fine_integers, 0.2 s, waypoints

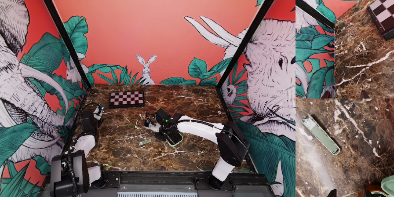R 239 -8 81, 13 28 -95, 93 -36 2, 28. L 352 397 139, 85 28 -44, -7 -77 -64, 33. Camera -121 55 880, 63 0 -78, 1 -100 1
23906,-841,8100,-24345,-16754,-4075,2834,35187,39719,13881,-22103,5293,-12091,3346

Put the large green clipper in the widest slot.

22990,1821,7500,-21714,-19703,-3136,2970,35186,39715,13874,-22101,5270,-12073,3408
